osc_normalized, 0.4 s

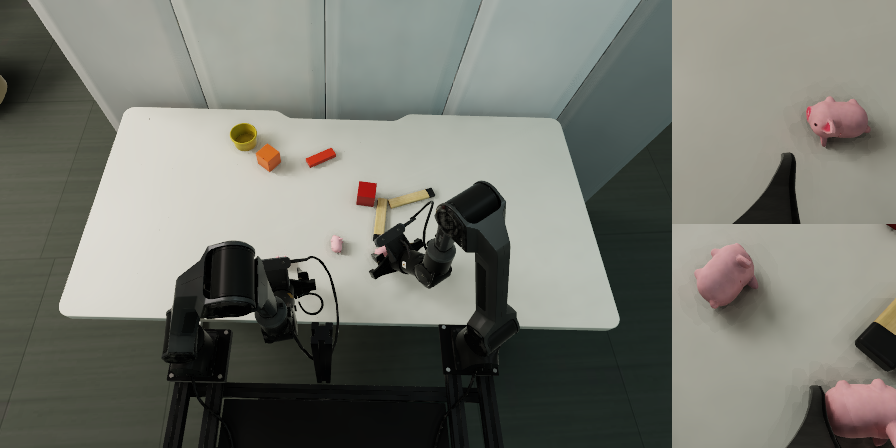R 255 -127 14, 55 37 -75, 56 -83 0, 43. L 176 133 63, 72 9 -68, 12 -99 0, 79. Camera -189 25 1021, 47 -3 -88, -2 -100 2

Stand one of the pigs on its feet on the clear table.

[0.001, -0.004, 0.069, 0.000, 0.000, 0.000, 0.19, 0.000, 0.000, 0.000, 0.000, 0.000, 0.000, -0.56]
